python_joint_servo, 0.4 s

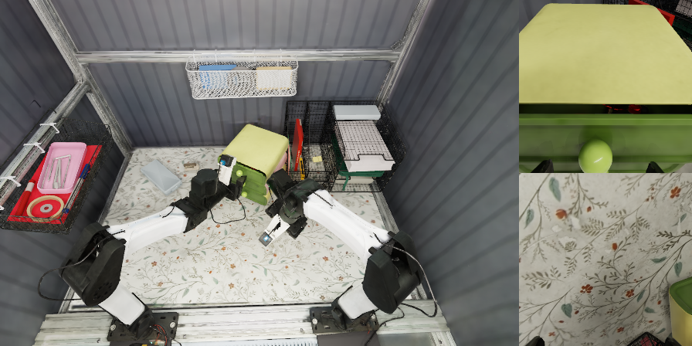R joints 31 86 72 -62 0 -102, 262 -132 141, 19 12 -98, 68 70 22, 76. L joints -36 95 59 18 -5 0, 418 19 206, 81 -49 -32, -52 -86 0, 56. Camera -115 -48 877, 63 -2 -78, -3 -100 0
right.servo_j([0.543, 1.506, 1.249, -1.078, 0.007, -1.785])
right.gripper.move(0.076)
left.servo_j([-0.632, 1.662, 1.026, 0.313, -0.088, -0.008])
left.gripper.move(0.056)

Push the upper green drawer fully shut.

right.gripper.move(0.077)
left.servo_j([-0.628, 1.695, 1.050, 0.283, -0.085, -0.006])
